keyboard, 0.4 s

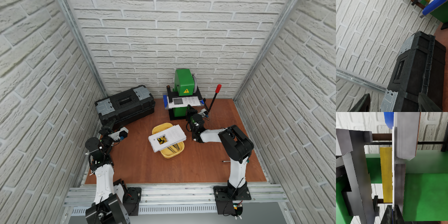R 165 713 612, -11 1 99, 0 100 -1, 2. L -263 643 412, 26 0 97, 48 87 -13, 59. Camera 900, 2 79 62, 100 -3 0

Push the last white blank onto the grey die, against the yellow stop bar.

R> a1 r1 w5 i1 z14
